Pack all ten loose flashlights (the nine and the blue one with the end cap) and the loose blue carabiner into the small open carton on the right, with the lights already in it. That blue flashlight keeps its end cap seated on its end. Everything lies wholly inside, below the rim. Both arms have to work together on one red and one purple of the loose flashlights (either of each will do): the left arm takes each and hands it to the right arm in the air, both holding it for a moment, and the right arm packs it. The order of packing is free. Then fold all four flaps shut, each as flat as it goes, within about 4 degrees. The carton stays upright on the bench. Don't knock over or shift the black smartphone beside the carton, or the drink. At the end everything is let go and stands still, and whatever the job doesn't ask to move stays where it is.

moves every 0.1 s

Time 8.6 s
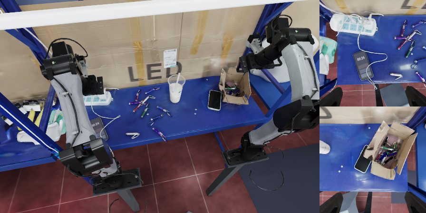C553 R600630405488588547598502521092 L429631367493588547598499518092

R490505498500496499500
R481510496499492498500
R469516493500486497494
R464515492502484497494
R467511493504485497500
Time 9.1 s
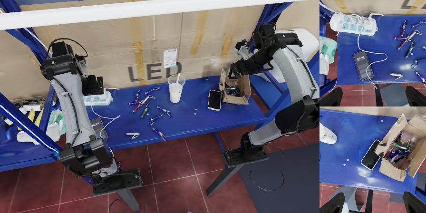C553 R589638402482590539594503535087 L429631367493588547598499518092

R468508495505484496500
R467509496505483496500
R471509496505484496500
R470510496505483496493
R469511496505481495493
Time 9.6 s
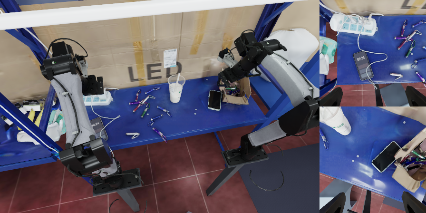C553 R576645398477591534584501554082 L429631367493588547598499518092

R472508497505483496500
R471510497505482496500
R468513498504481496500
R472513498503483496500
R470516499502482495493
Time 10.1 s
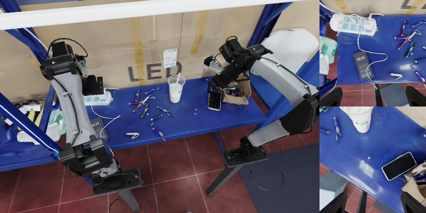C553 R563650395473592529569497572079 L429631367493588547598499518092

R468518498502480495493
R472515499502483495500
R470517498502481495500
R468517497502480496500
R472515497502482496500
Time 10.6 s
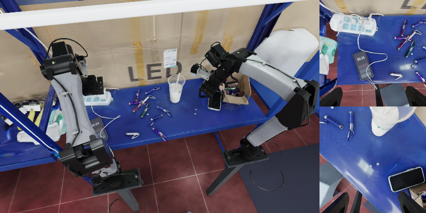C553 R551656393471593522551495586074 L429631367493588547598499518092

R470518496501481496493
R467518496501479496493
R471515496501482497500
R468515496501480497500
R465513496502478498500
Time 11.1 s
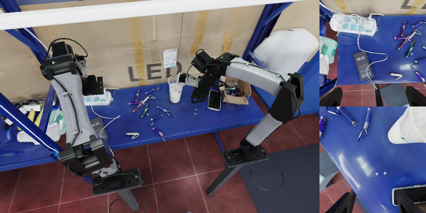C553 R542665390474595515530494595067 L429631367493588547598499518092

R469509497502481499500
R464509496501480499493
R461508496501478499493
R464505496501481500500
R464510493500479500500
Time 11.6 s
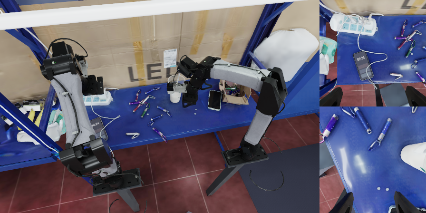C553 R530671388476597508508494600061 L429631367493588547598499518092

R463511492500478499500
R466508494500480500500
R463511492499479499494
R463513490499478499494
R466510491499480499500
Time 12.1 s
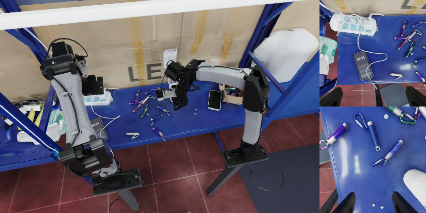C553 R517677387477597503485493599056 L429631367493588547598499518092

R466515487497479497500
R465516487497478497500
R469514488497480497500
R472518483496479494492
R473518481495479493492
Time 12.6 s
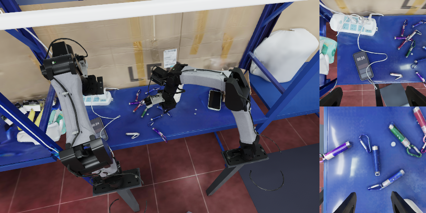C553 R502683386478597499463492593050 L429631367493588547598499518092

R474517482495480493500
R480518481495481493500
R487517481495483492500
R490514483495485492500
R493513483495487493500
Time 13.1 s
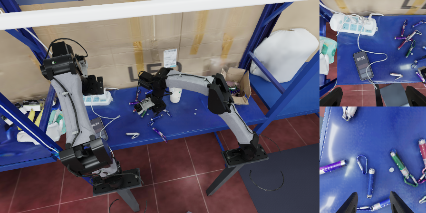C553 R490688384481598496447493584048 L429631367493588547598499518092

R497512483494489493500
R502510483494491493500
R502509485494492493495
R503509485495493493495
R502509484495493493500
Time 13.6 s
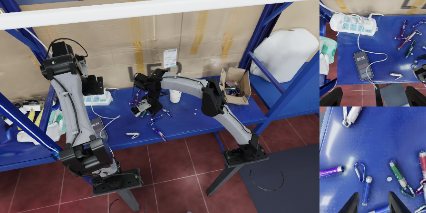C553 R486690383483598494441494580044 L429631367493588547598499518092

R502511483494493493500
R502510484495493493500
R506510485495494493500
R509508486495495493500
R510506487495496494500
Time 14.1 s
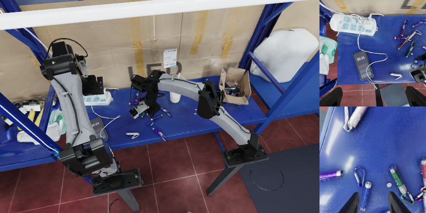C553 R484691382484598493438495578044 L429631367493588547598499518092

R509506488495497494500
R509507488495497495500
R509507488495497495500
R508506489495497495500
R507506490496498495500
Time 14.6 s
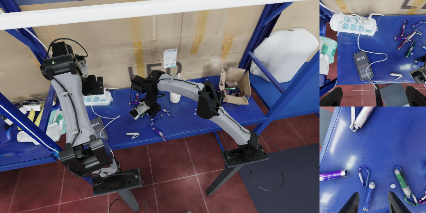C553 R485692380487599490436499577044 L429631367493588547598499518092

R505505494497499497500
R503500497
R501497500
R501497501
R501498501
R501498501
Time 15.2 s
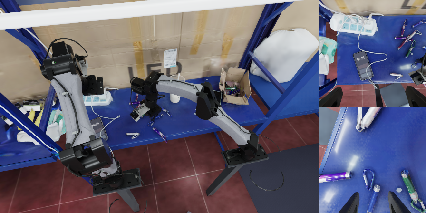C553 R486694379490599487435503576044 L429631367493588547598499518092

R501497501
R500496502
R499494502
R498494502
R497493503
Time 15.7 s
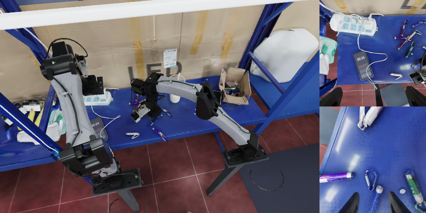C553 R487695378491599487435504576044 L429631367493588547598499518092

R497493503
R497493502
R497493502
R497493502
R497494502
R497495501
R498497501
R498498502
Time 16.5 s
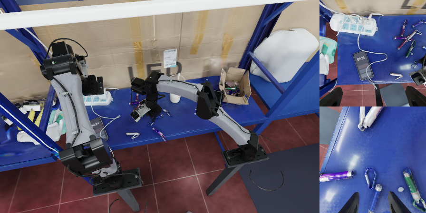C553 R487693378490599487435503576044 L429631367493588547598499518092

R498499502
R498499501
R498502499501499501500
R498505498
R499506498501498500500
R500510496
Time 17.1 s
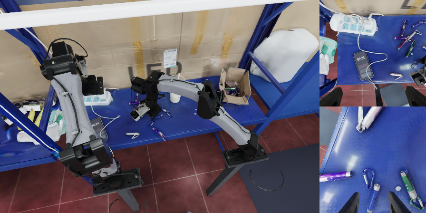C553 R486692379488599488435501576044 L429631367493588547598499518092

R500513495500497498500
R501515493500497498500
R501516492500496498500
R501517491500496498500
R500514493500496499500
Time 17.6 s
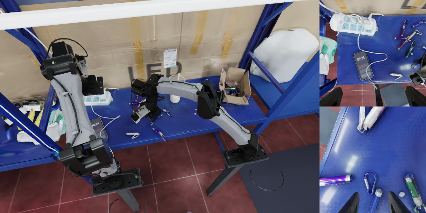C553 R486696377489599488434502575044 L429631367493588547598499518092

R500513494501496499500
R500512495501496500500
R500512494501496499500
R500513495500497499500
R500514496
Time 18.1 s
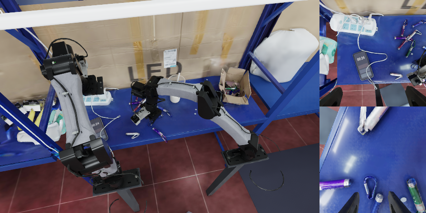C553 R486698377488599488433501574044 L429631367493588547598499518092

R501515496500498498500
R502516495500497498500
R502517495500498498500
R503518495500498498500
R502516495500498498500
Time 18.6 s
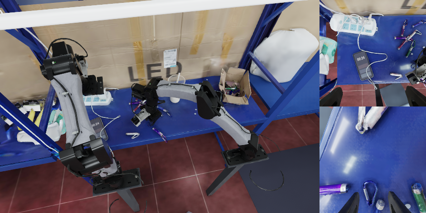C553 R486702377488599488433501574044 L429631367493588547598499518092

R501515496
R501513496
R503516496
R503517495500498498500
R503516495500498498500
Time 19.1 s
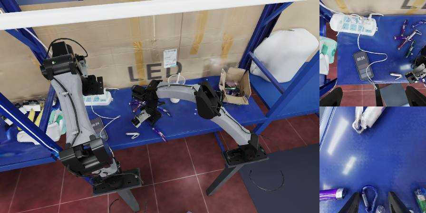C553 R486704377488599488433501574044 L429631367493588547598499518092

R502516496500498498500
R503519495500498498500
R504519495500498497500
R500500500500500500500
hold
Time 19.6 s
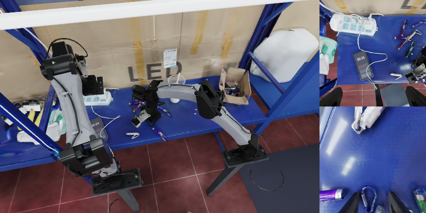C553 R485704377486598489433499574044 L429631367493588547598499518092

hold
hold
R500502500
R501502500
R501505499
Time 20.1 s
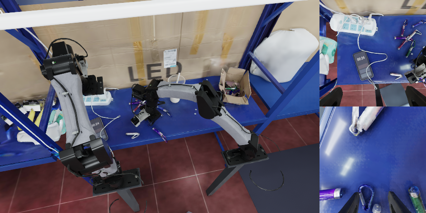C553 R484703377485598489433498574044 L429631367493588547598499518092

R503507498
R503506498
R503506498
R502513498499500499470
R501514498499500499470
R502514497499500499484
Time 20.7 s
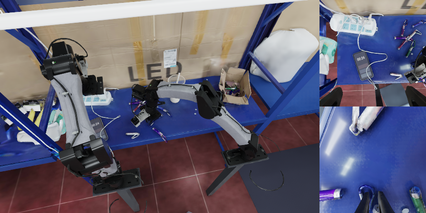C553 R484703377485598489433498574014 L429631367493588547598499518092

R502513497
R503513497
R502511497
R502510497
R502512497
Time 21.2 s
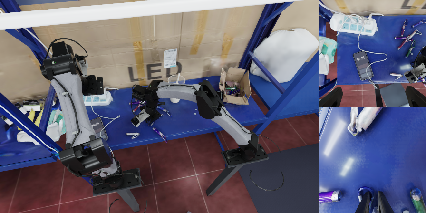C553 R484704377485598489433498574014 L429631367493588547598499518092

R502512497
R502512497
R500500500500500500500
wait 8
R500502500
R500502500
hold
hold
R499508499500500500491
R499510499500500500491
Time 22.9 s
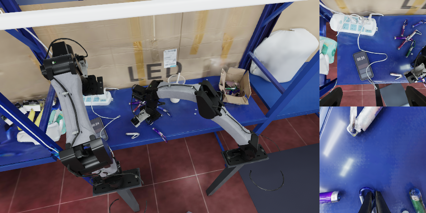C553 R484704377484598490433497574007 L429631367493588547598499518092

R499510499
R500509499
R500509499
R500509499
R500509499500500499505
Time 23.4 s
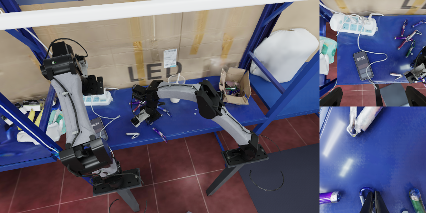C553 R484704377484598490433497574005 L429631367493588547598499518092

R500509499
R500509499
R500509499
R500500500500500500500
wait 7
R506489498
R512477496
R524457495500503500500
R532437496500507501500
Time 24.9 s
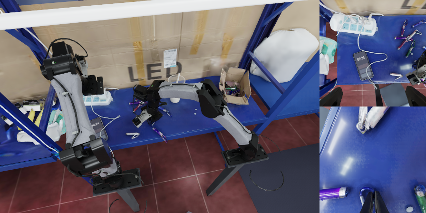C553 R487701376484598489433497574005 L429631367493588547598499518092

R537433504501515503500
R539441510501522503500
R543459518500528502500
R540472523500531501500
R537475525501532501500
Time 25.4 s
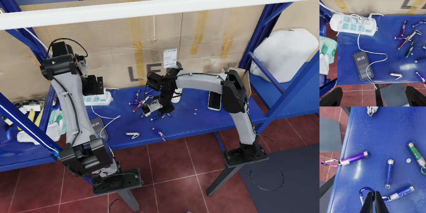C553 R502684377480598493453497588005 L429631367493588547598499518092

R532471526502532504500
R531467527504532505500
R531466528504533505500
R531466528504533505500
R533469527504533504500
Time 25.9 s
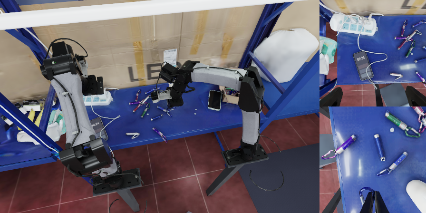C553 R513675384475597501487495599005 L429631367493588547598499518092

R535471526504533504500
R536472526504533504500
R537474527504532504500
R537477528504532504500
R538483527504533504500
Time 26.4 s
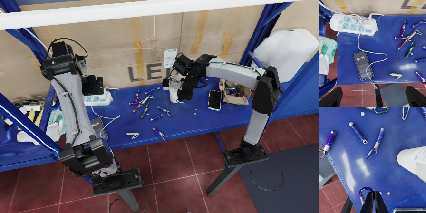C553 R526668391474596512524495597005 L429631367493588547598499518092

R538486526504533503500
R538488526504533504500
R536489528505532504500
R536489528505533504500
R535489528506533504500
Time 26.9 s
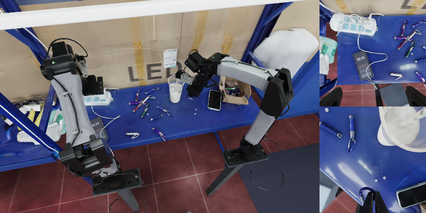C553 R540668398478596520557496582005 L429631367493588547598499518092

R535489527506533504500
R536489526506533504500
R536489527506533504500
R537489526506533504500
R537489526506532504500
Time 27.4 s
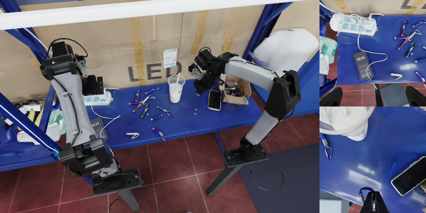C553 R552668404484595527583498556005 L429631367493588547598499518092

R538489525506532503500
R538489526507532503500
R538489525507533503500
R540489525507533502500
R540489525506533502500
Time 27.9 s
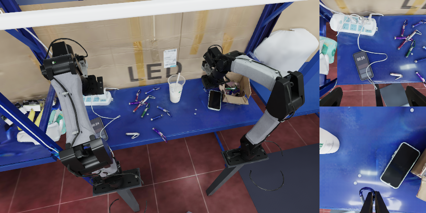C553 R564668411492594532597500524005 L429631367493588547598499518092

R543489526506533502500
R545489526506533502500
R547490528507529500500
R547491530508524498500
R548492532508520496500
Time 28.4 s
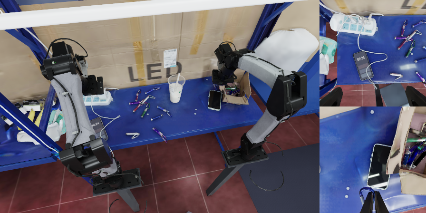C553 R579667418501593536600503491005 L429631367493588547598499518092

R537493527507515496500
R537495528507511495500
R539495530507508494500
R547495534507508493500
R540495530506505492500
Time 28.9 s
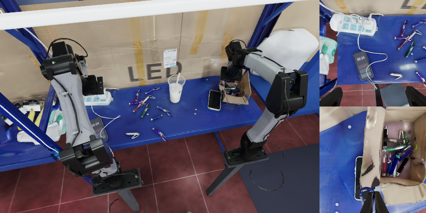C553 R593669425507592538597501478005 L429631367493588547598499518092

R537494529507503492500
R533491529507502492500
R534490529508502492500
R532491527507502492500
R528490525506502493500
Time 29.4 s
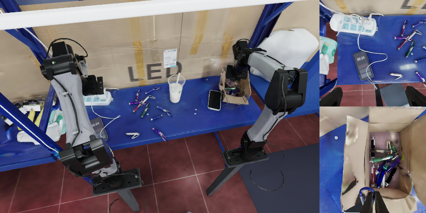C553 R602670430511591540597499476005 L429631367493588547598499518092

R524490522506502493500
R522490521506502494500
R520490519506502494500
R521490518505502494500
R521491518505502494500
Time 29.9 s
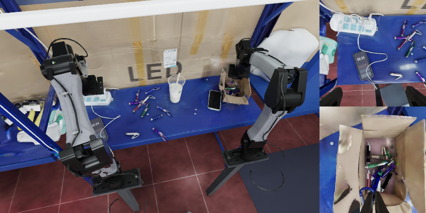C553 R606670432513590541597497475005 L429631367493588547598499518092

R521491518505502494500
R519490518505502494500
R517489517505502494500
R515489516504502495500
R514489514504502495500
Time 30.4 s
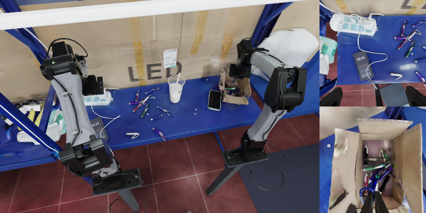C553 R608671434514590542597497475005 L429631367493588547598499518092

R514489513504502495500
R513490512504502495500
R513490512504502495500
R511492510504502496500
R508494507503501497500
